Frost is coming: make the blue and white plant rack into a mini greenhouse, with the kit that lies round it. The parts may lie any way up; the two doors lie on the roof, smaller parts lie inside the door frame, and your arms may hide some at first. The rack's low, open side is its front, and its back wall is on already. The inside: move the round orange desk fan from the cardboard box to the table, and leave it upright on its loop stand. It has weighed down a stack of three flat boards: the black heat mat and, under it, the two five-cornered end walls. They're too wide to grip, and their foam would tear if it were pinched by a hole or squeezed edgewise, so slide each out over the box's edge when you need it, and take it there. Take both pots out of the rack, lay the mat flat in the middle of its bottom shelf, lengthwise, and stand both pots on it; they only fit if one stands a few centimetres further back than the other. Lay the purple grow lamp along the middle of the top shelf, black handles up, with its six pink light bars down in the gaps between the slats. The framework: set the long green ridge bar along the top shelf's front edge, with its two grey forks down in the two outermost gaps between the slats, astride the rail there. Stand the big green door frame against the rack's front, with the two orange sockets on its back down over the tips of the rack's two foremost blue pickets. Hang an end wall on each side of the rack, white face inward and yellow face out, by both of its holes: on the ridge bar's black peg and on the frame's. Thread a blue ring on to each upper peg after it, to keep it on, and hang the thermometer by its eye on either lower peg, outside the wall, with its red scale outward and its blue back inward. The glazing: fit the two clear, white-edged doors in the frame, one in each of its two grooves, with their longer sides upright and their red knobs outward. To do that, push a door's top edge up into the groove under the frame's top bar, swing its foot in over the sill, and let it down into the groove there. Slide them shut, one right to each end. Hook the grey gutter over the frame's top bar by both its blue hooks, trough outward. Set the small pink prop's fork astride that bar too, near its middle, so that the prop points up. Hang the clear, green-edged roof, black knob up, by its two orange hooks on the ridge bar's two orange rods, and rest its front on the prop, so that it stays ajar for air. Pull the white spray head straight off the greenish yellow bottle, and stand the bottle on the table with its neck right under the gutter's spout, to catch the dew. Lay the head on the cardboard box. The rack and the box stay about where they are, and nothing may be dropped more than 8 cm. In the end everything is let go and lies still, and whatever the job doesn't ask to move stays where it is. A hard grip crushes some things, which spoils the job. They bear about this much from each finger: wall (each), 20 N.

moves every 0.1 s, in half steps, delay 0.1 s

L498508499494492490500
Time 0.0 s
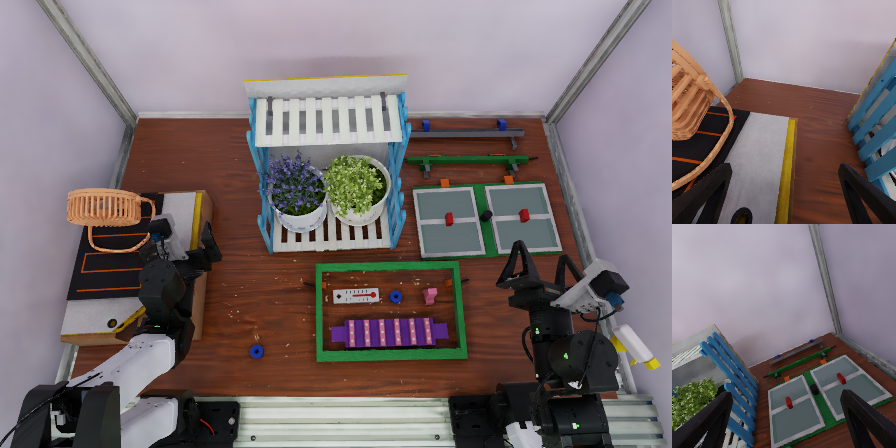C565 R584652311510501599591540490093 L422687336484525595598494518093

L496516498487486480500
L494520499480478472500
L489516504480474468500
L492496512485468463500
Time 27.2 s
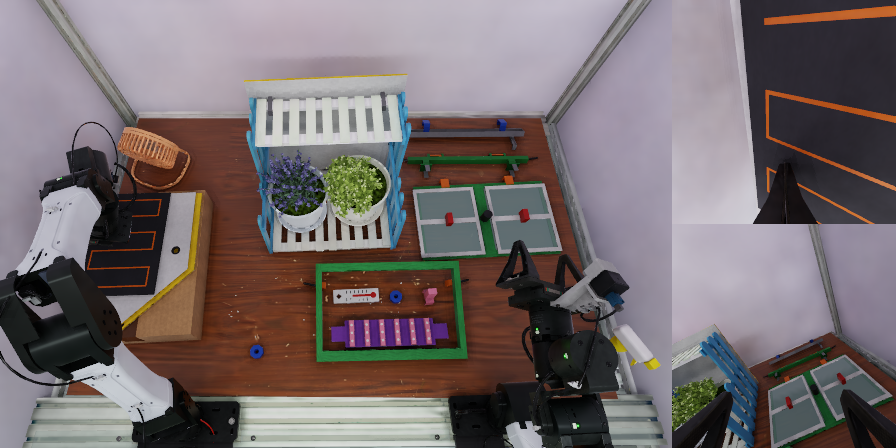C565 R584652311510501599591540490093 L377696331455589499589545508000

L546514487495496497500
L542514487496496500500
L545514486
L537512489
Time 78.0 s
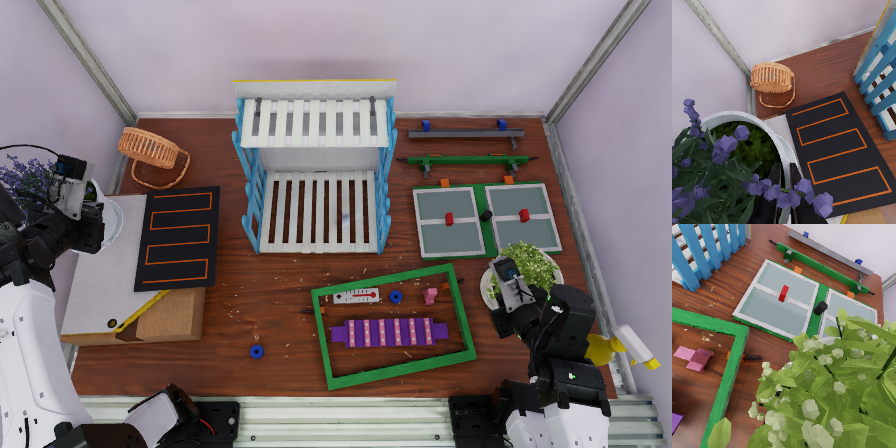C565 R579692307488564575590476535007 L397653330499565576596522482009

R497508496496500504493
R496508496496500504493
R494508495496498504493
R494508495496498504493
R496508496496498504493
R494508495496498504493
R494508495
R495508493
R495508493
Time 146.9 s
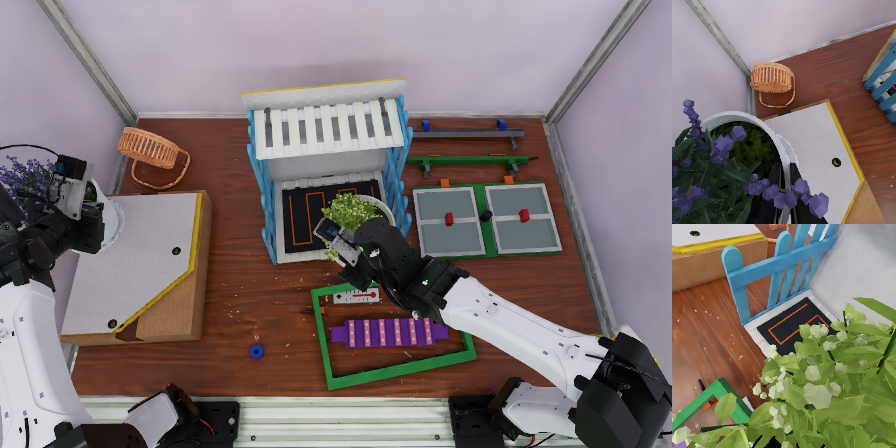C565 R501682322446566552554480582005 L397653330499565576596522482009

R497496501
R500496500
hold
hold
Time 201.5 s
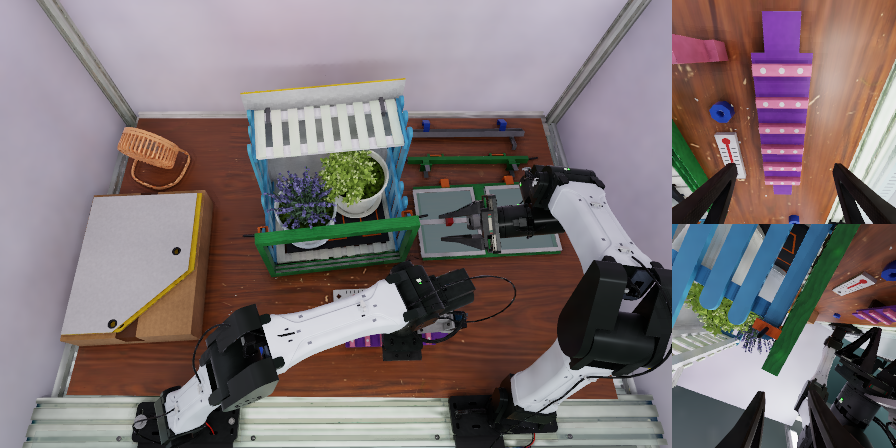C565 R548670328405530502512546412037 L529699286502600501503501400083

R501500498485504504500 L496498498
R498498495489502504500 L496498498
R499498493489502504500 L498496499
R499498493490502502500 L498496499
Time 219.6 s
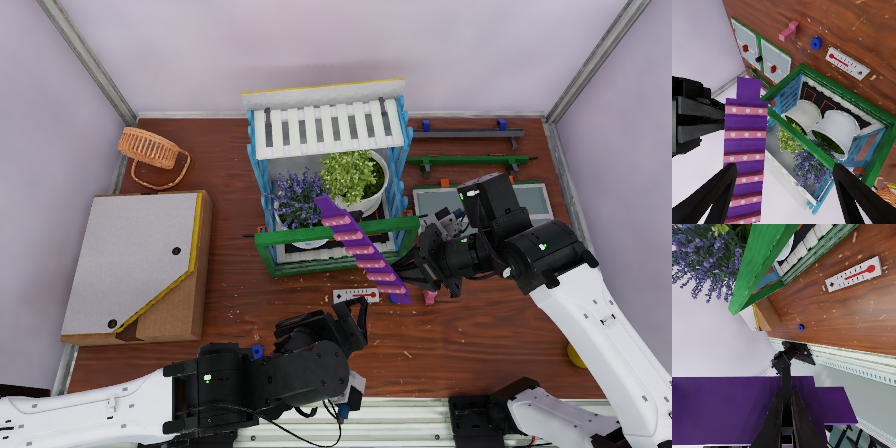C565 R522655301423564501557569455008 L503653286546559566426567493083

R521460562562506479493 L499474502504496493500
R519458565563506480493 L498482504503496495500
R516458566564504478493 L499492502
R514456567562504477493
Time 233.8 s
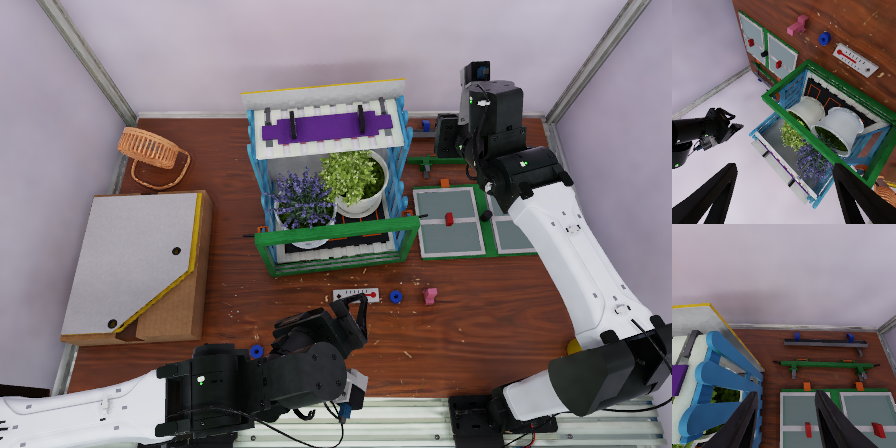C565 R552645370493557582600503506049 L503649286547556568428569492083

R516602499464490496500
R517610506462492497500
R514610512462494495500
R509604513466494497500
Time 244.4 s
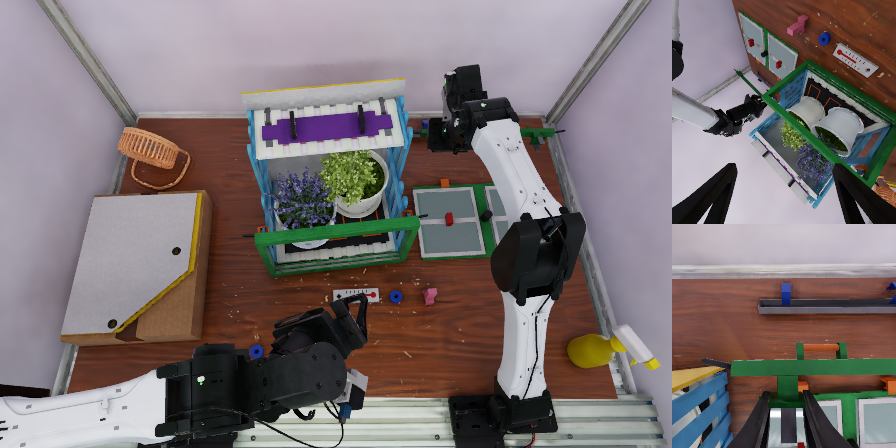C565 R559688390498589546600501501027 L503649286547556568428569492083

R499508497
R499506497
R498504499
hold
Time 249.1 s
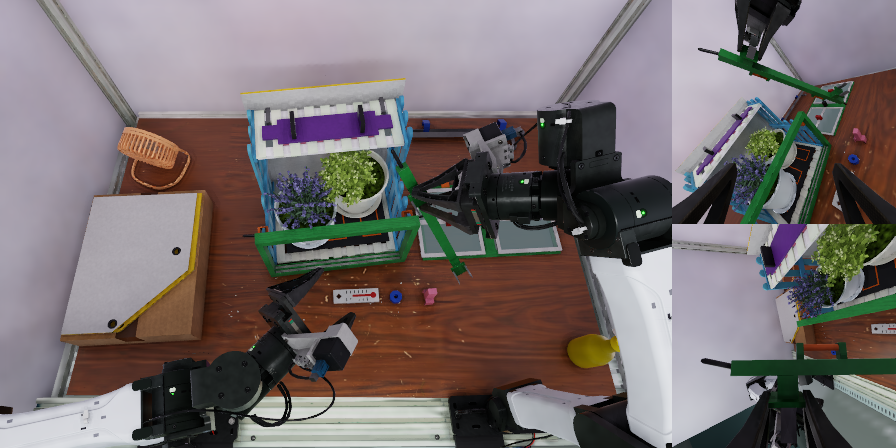C565 R526619315415548522545588483027 L501641289567511573554560441083

R423456440501446538490 L488478512478494440500
R425454440504444538490 L488478512478494440500
R427456444506442538490 L486476511478494440500
R434464454505444536490 L486476511480496441500
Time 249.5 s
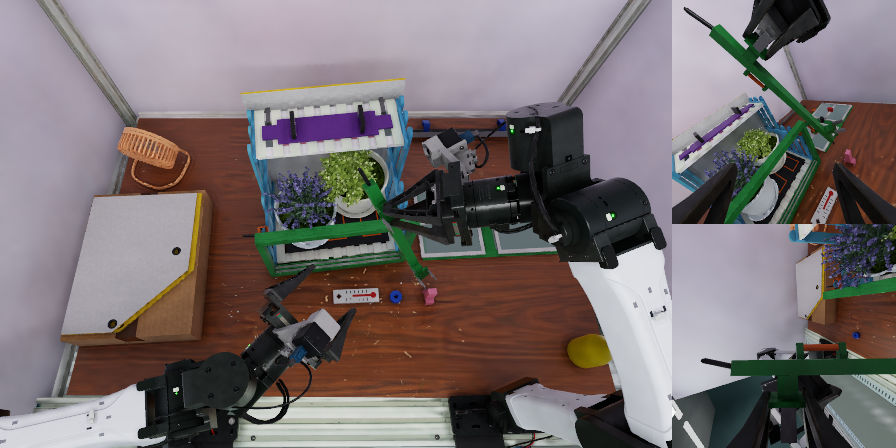C565 R515615307406535502535593494027 L500639290566503575568539438083

R449474468504456529490 L487482509485496454500
R459482471502462523490 L486484511487496458500
R463484471501466521490 L487484509489496463500
R466488470500466518490 L484490510490496466500
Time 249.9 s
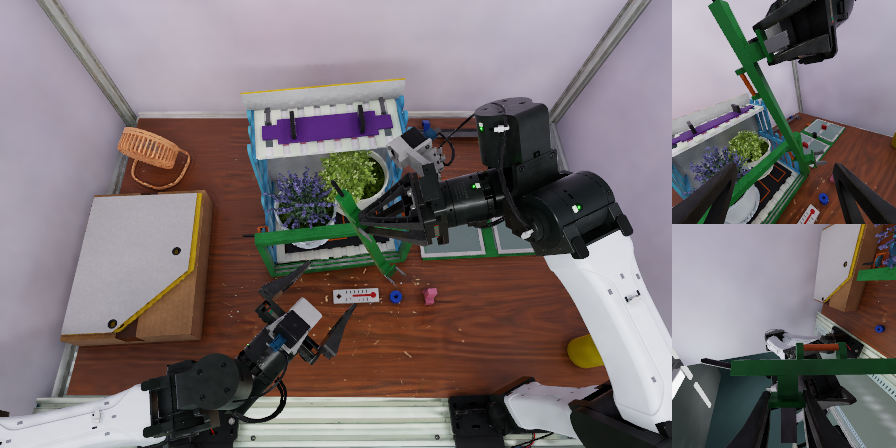C565 R508612303404526486526597502027 L499637291565495576575518437083

R469492473498470517490 L485492508490496471500
R478494482497476514490 L488496507493496479500
R487496489496484509490 L486496511491496473500
R492502494494490504490 L482498514488496465500
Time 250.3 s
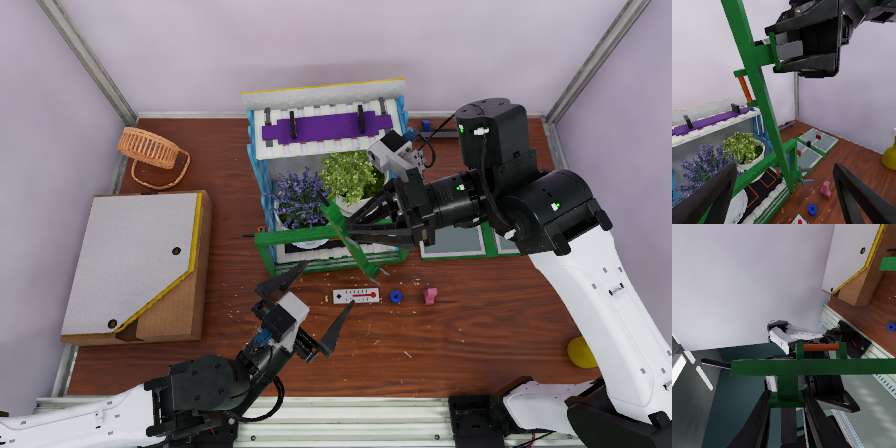C565 R504612300405523479522597505027 L499635291564490576577507436083

R493504496492492503490 L483502512490496471500
R494502495492492503490 L486508511492496476460
R495502493492492503490 L488510512492496480460
R495502493492492503490 L488516512492494485470
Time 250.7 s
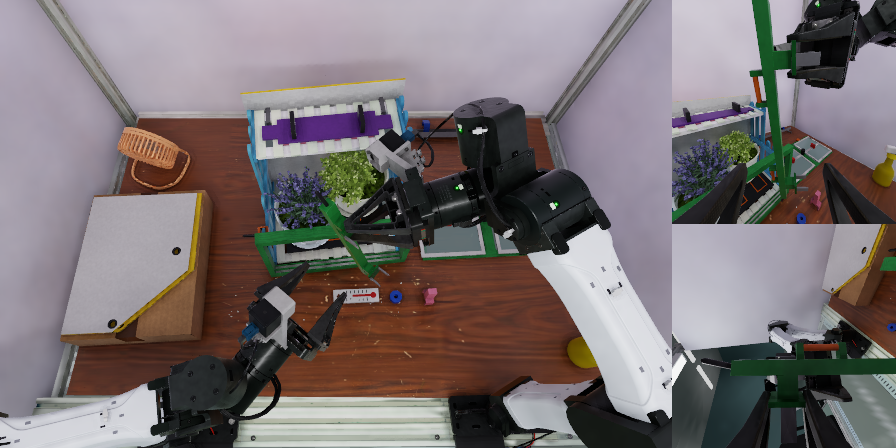C565 R504612300405523478522597506027 L497634292562485577577494436055

R494502495492492503490 L488514510495494488491
R494502495492492503490 L489510508495496491495
R496502494492492503490 L492510507497496496500
R496500494494492504490 L493510505
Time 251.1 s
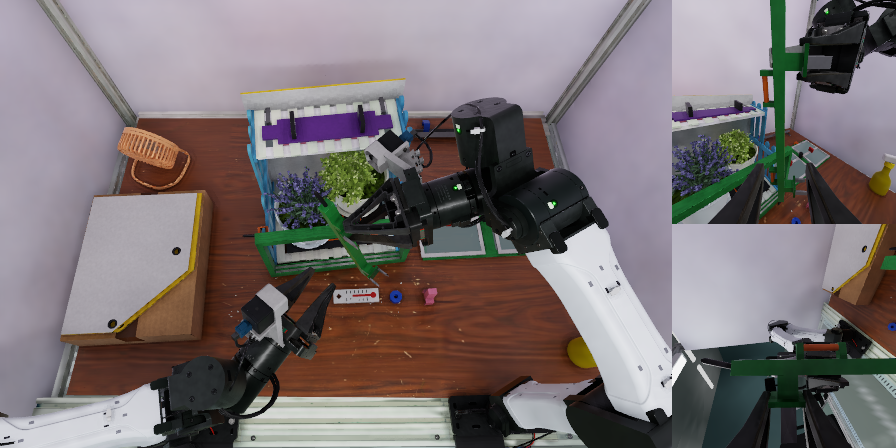C565 R503613300405522477522597505027 L496635292560484578577488438036

R499498493496494503490 L495510506
R501496494 L493510505
R502498496 L495510506
L496508504
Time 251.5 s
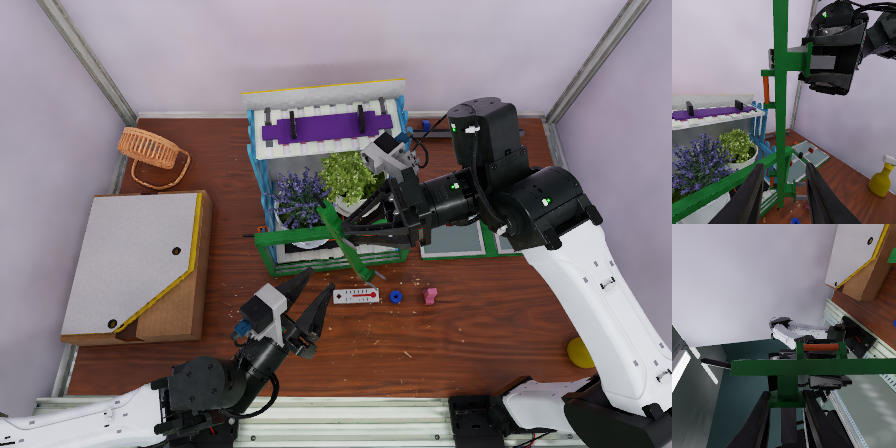C565 R503612300406521474521598503027 L496635293560484578577487438036

L498504504
hold
hold
hold
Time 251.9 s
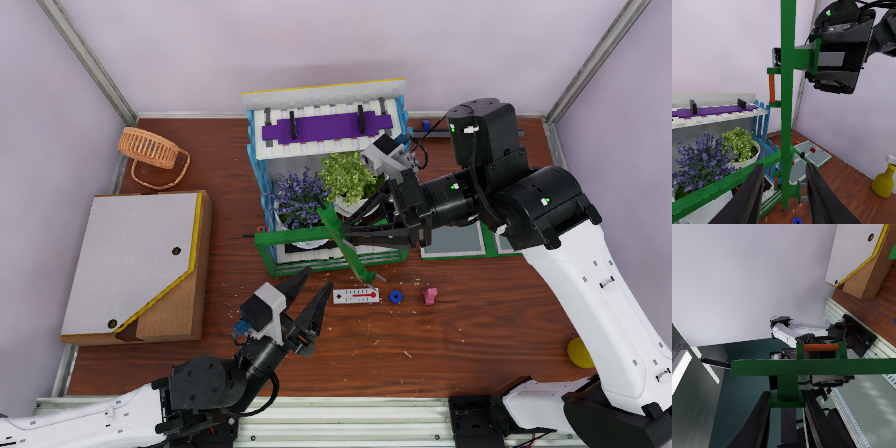C565 R503613299406521473521598503027 L495636293559484579578487439036

hold
L522492511502508496500
L538482519504514493500
L542480519505516494500
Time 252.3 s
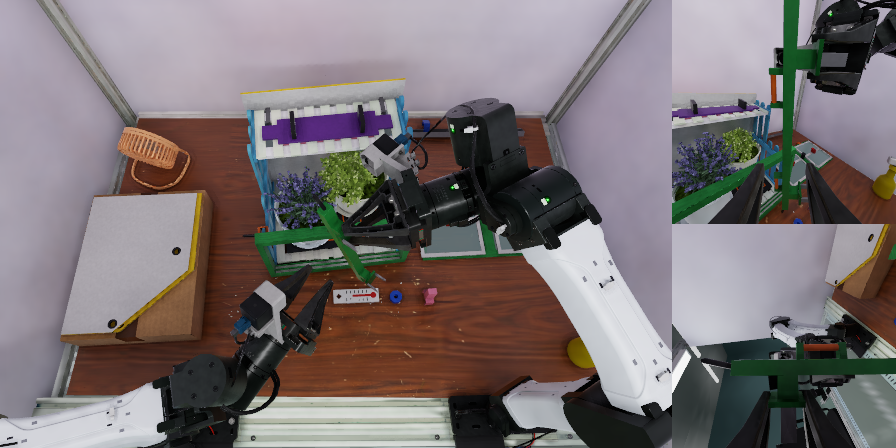C565 R503613299406521473521598503027 L496637295558484580579487440036

L539470515505516494500
L531458513504512491500
L523450516505508489500
L522460513504506491500
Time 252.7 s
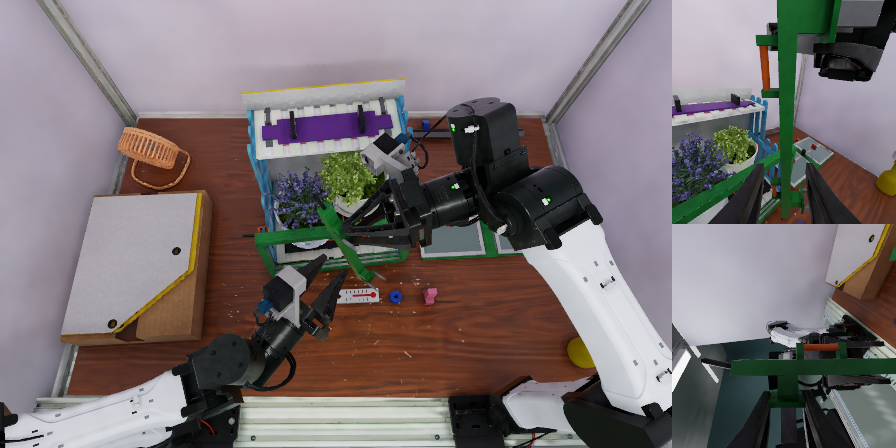C565 R503612299406521473520598504027 L501639300561486578577488438036

L520470510504504493500
L518470509503504495500
L515466510504504493500
L513464513505502494500
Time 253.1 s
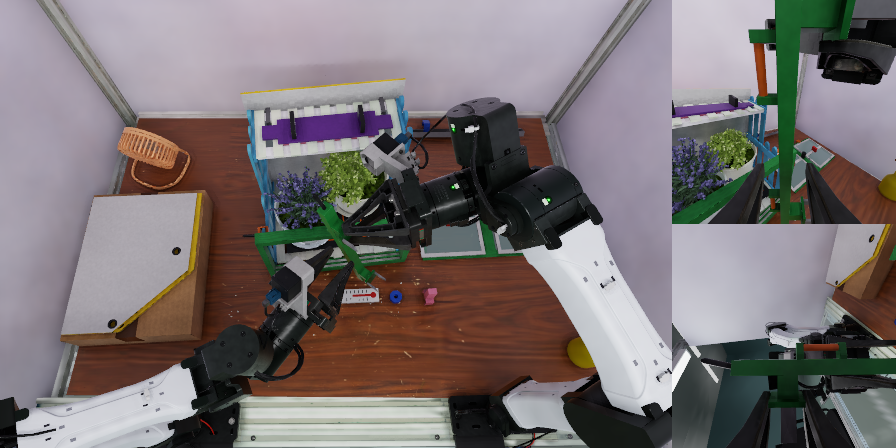C565 R503612299406521473520598504027 L503639302561487578577488438036

L514468512504502496500
L514470507504504496500
L513470502504504496500
L510468498505504494500
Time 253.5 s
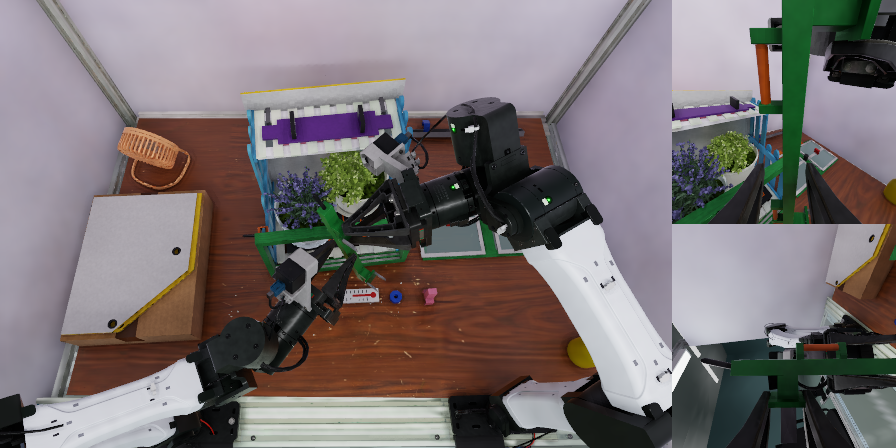C565 R503612299406521473520598504027 L504639305560487579578488439036

L510470498504504493500
L508470497504504493500
L508468497504504496500
L506472496504504496500
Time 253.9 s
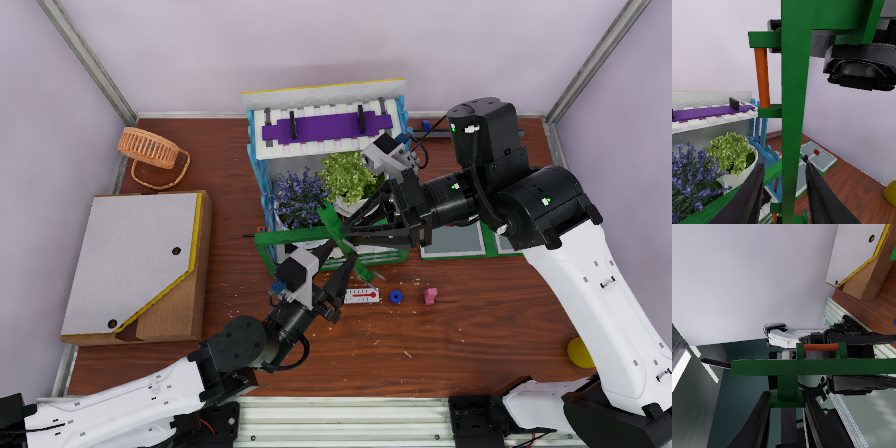C565 R503612299406521473520598504028 L504637305560486579578487439036

L504486496
L504498497
hold
hold
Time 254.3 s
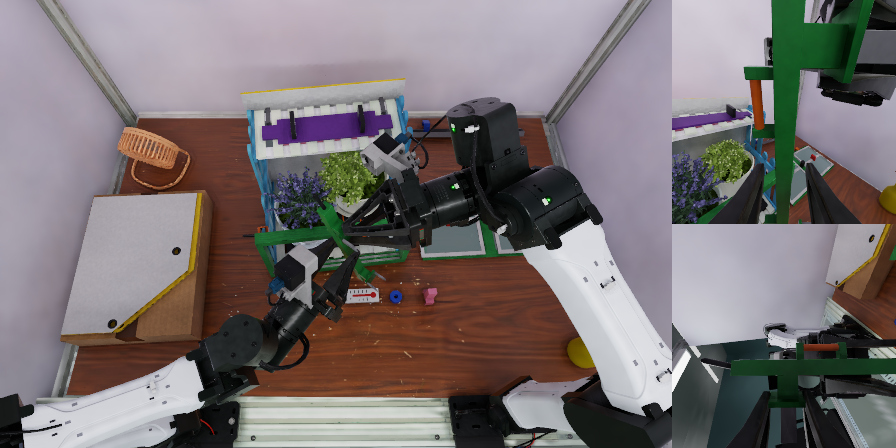C565 R503612299406521473520598504028 L505634305561484578577487437036

L500502500499500502463
L500502500499500502463
L500502500499500502485
L501502498500502500489
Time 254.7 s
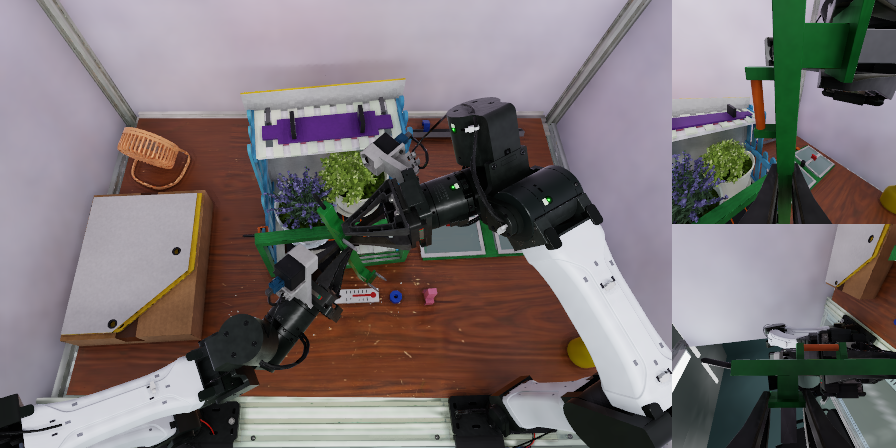C565 R503612299406521474521598503028 L505634305560484578577487438012

L501502498500502500489
L501502498500502500489
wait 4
R500500500500500500523
R500500500500500500523
R500500500500500500520
L496500503
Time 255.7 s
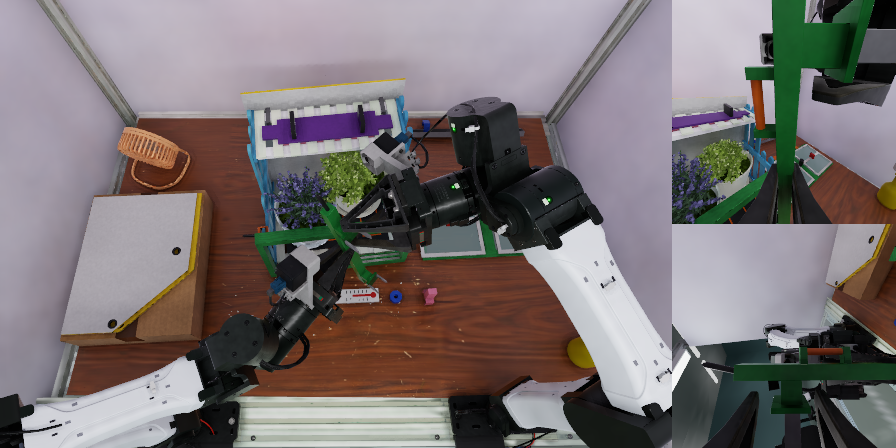C565 R503612299406521474520598504048 L506635304562484577576488436012

L494498504
L494498504
L494498504
L494498504
L494498504
L495498502
L496496503
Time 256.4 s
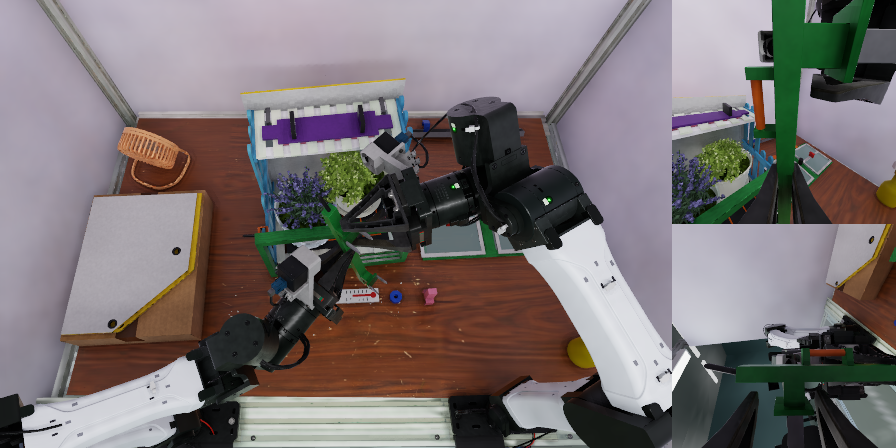C565 R503612299406521474520598504049 L506635304562485577576488436012

L497496501
L498494499
hold
hold
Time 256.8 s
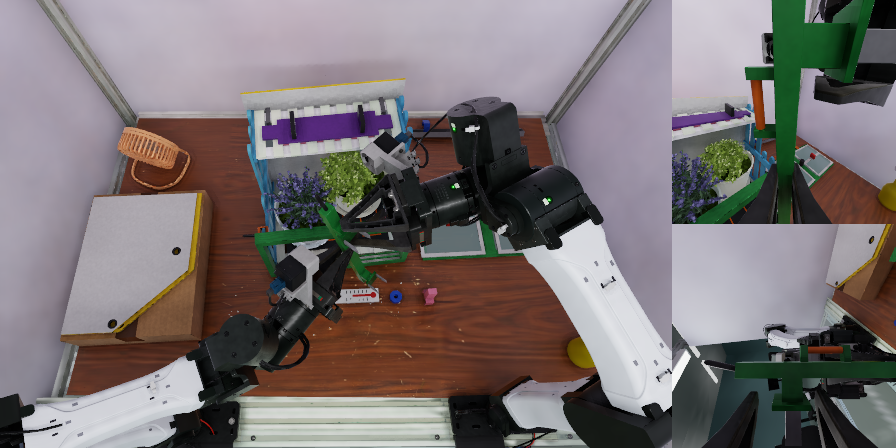C565 R503612299406521474520598504049 L505635305561484577576487437012

hold
R529502496496498498500
R560504492496496496500
R565502490495494497500
R555526507496500489500
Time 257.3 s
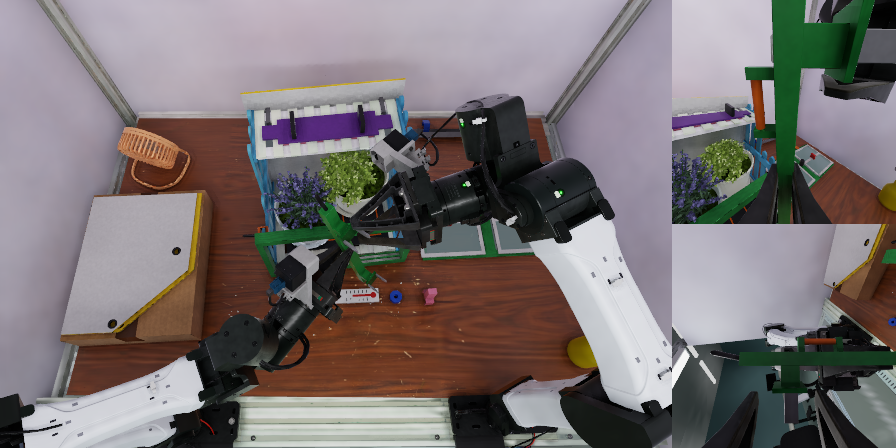C565 R506612300406522474521598505049 L505635305561484577577487437012

R541550520495504482500
R534556535499508479500
R534562548503514475500 L496500503501496503490
R537566552505516471500 L493504505502494505490
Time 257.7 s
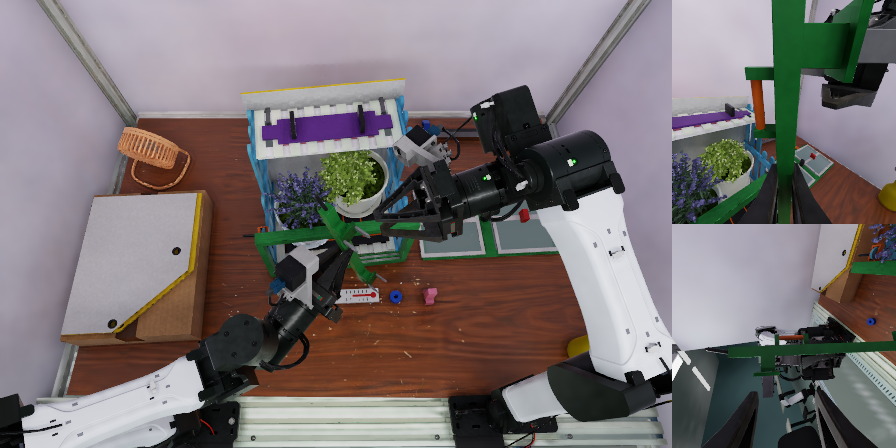C565 R514615304406527477526596505049 L505635305561484577577487437012

R533562550505516471500 L492506507503492508490
R536568553504518469500 L497496501506490514490
R537574556505518467500 L504488493510488521490
R533564545503514472500 L505484494510488521490
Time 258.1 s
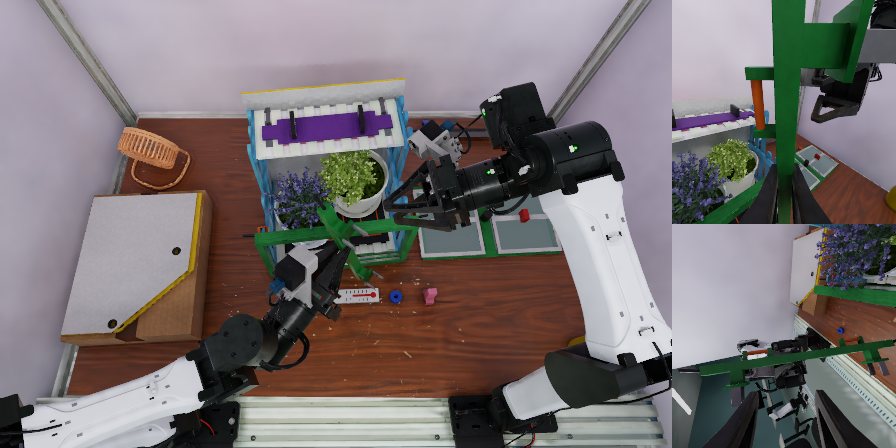C565 R519624313409540488540591506049 L504635305558484580579490440012

R536570545502514470500 L512458484516488526490
R540578546500514469500 L515436478523484531490
R549586551501514462489 L517418475526482533490
R556588554502514461489 L514414476528480534490
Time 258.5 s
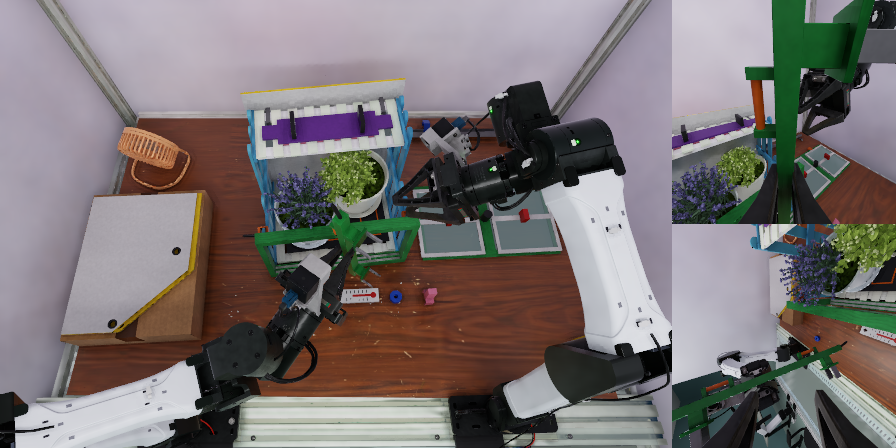C565 R524632320415552496552585506047 L506629302556483581582502443012

R554582549503512462493 L511428483523480534490
R557578546504512460500 L508448497518476536490
R560578545506510461500 L505460507515476537490
R560574545505510462500 L505470513514476536490
